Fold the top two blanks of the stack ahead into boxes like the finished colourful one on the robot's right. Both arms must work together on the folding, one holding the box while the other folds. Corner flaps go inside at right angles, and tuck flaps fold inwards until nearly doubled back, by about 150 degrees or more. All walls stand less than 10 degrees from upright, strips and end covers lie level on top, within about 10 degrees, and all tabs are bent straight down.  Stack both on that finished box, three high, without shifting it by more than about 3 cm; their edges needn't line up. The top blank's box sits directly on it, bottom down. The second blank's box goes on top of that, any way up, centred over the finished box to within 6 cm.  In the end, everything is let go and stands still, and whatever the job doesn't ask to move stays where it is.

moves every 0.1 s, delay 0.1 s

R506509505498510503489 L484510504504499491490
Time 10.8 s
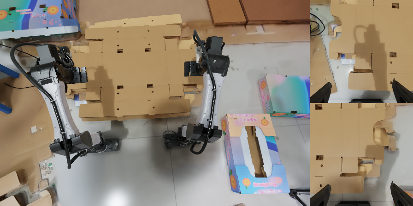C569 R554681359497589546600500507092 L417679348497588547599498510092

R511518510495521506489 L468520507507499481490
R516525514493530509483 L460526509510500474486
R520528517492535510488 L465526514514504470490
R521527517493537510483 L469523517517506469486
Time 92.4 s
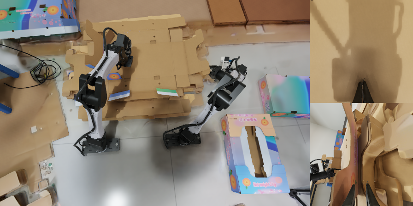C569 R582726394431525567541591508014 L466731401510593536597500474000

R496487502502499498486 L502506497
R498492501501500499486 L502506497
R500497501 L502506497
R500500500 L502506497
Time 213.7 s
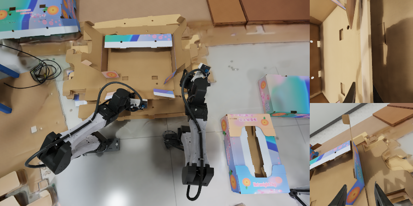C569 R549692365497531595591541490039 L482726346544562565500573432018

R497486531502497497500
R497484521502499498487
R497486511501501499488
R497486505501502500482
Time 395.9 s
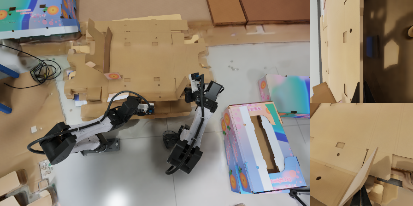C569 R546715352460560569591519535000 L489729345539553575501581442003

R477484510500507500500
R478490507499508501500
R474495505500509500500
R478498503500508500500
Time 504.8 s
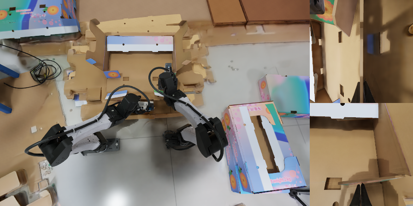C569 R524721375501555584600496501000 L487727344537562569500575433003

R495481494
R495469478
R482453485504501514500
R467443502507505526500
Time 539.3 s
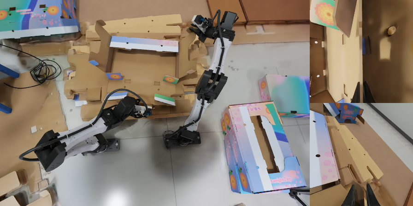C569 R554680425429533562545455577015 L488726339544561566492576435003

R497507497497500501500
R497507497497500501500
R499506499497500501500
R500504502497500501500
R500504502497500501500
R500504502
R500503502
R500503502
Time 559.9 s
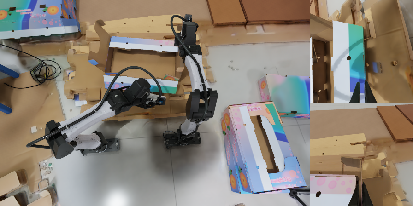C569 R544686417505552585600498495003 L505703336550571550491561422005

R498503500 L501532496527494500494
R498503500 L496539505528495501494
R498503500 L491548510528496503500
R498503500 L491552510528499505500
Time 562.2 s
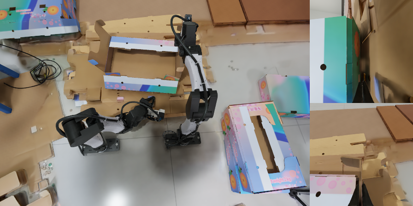C569 R544686417505552585600498495003 L507727344554528580495595470000

R498503500
R498503500
R498503500 L501500506
R498503500 L501501513
R498503500 L502502518
R498503500 L502503518501501501500
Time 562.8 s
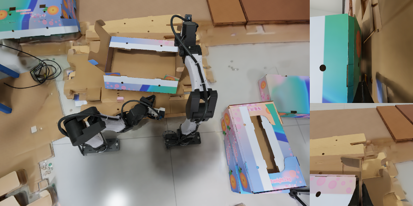C569 R544686417505552585600498495003 L507727347553528580497595470000

R498503500 L503497515
R498503500 L502492513501502503500
R498503500 L502489513501502503500
R498503500 L501485514
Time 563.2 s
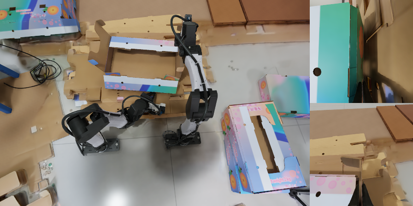C569 R544686417505552585600498495003 L508728352553529580496595468000

R498503500 L501480517503501500500
R498503500 L501478519504501499500
R498503500 L501479519504501499500
R498503500 L501483517503501500500
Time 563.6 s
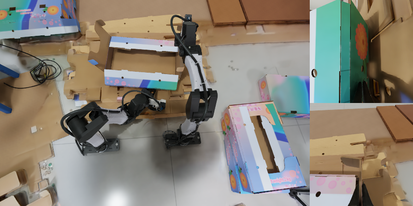C569 R544686417505552585600498495003 L509725357554530579495595468000

R498503500 L500486514
R498503500 L500489510
R498503500 L500491509
R498503500 L500492509
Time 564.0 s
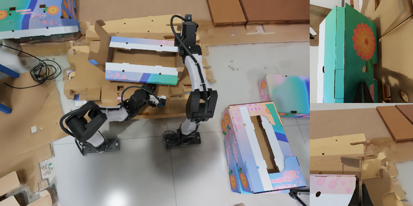C569 R544686417505552585600498495003 L509722361555529579496595468000

R498503500 L500492511
R498503500 L500493511
R498503500 L499494510
R498503500 L499495507
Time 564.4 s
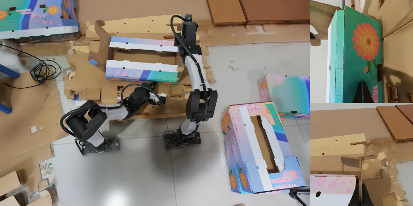C569 R544686417505552585600498495003 L509721363555528579496595469000

R498503500 L499496505
R498503500 L499497504
R498503500 L499497503
R498503500 L499497503
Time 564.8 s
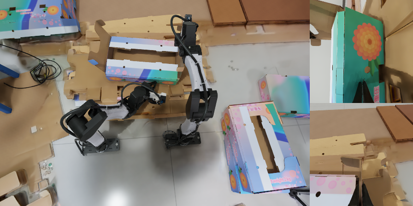C569 R544686417505552585600498495003 L509721364555528579496595469000

R498503500 L499498503
R498503500 L499498502
R498503500 L499499502
R498503500
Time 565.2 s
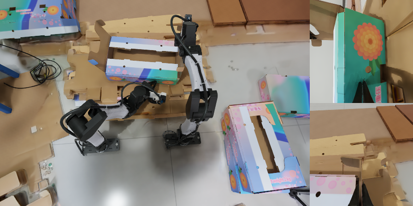C569 R544686417505552585600498495003 L509720365555528579495595470000

R498503500
R498503500
R498503500
R498503500
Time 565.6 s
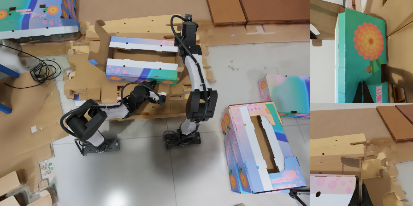C569 R544686417505552585600498495003 L509720365555528579495595470000

R498503500
R498503500
R498503500 L500501502
R498503500 L500500505
R498503500 L500500506
R498503500 L500501504
R498503500
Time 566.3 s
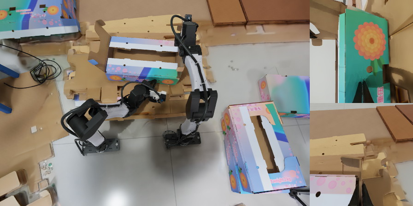C569 R544686417505552585600498495003 L509720366554528579495595470000

R498503500
R498503500
R498503500
R498503500
R498503500
R498503500
R498503500
R498503500
R498503500
R498503500
R498503500
R498503500
R498503500
R498503500
R498503500
R498503500 L495488485498498498500
R498503500 L491475470495495495500
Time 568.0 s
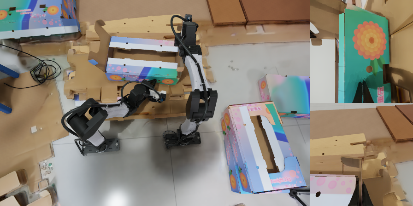C569 R544686417505552585600498495003 L509720367554529579494595469000

R498503500 L484450478492490488500
R498503500 L479433492490485481500
R498503500 L479440515487481477500
R498503500 L481447530487479473500
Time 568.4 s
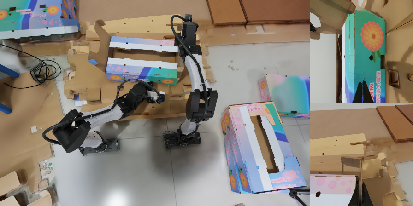C569 R544686417505552585600498495003 L504711361548538579500590457000

R498503500 L481465537485478473500
R498503500 L483478539483479474500
R498503500 L486487540481480474500
R498503500 L487490540481481474500
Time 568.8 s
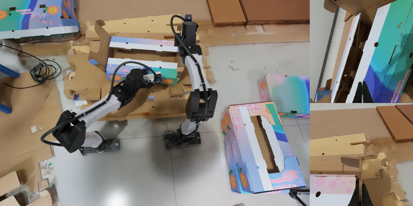C569 R544686417505552585600498495003 L497701374536541583530579447000

R498503500 L489489539482481474500
R498503500 L491488539482482474500
R498503500 L493490540482482474500
R498503500 L494492540482481473500
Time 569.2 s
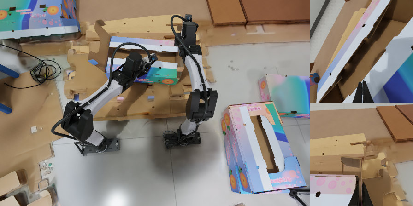C569 R544686417505552585600498495003 L491699388527552581557559443000

R498503500 L495495540482481474500
R498503500 L496496540482481474500
R498503500 L496496541483481474500
R498503500 L497497542483481474500
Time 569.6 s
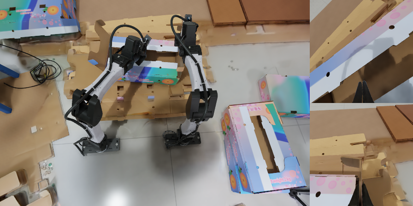C569 R544686417505552585600498495003 L487699403522563574579533448000

R498503499 L498504543484482476500
R498503500 L500512544486483478500
R498503500 L503511528491489484500
R498503500 L505506512495494489500
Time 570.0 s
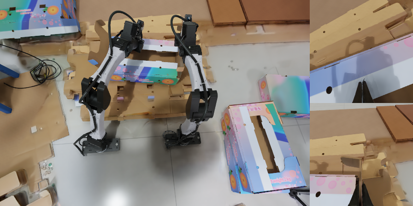C569 R544686417505552585600498495003 L484702418521571567592508462000

R498503500 L506497500498498493500
R498503500 L506491499500500495500
R498503500 L505494498500500497500
R498503500 L504495498
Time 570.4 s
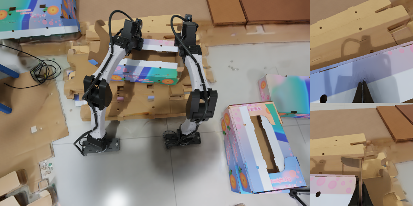C569 R544686417505552585600498495003 L484704419523571566594502465000

R498503500 L503497499
R498503500 L503497499
R498503500 L502497499
R498503500 L502499499
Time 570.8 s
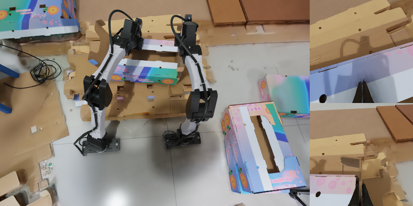C569 R544686417505552585600498495003 L485703419524571566594500466000

R498503500 L501499499
R498503500
R498503500
R498503500 L500502500
R498503500 L500505500
R498503500 L500509500
R498503500 L499513499
R498503500 L499515497
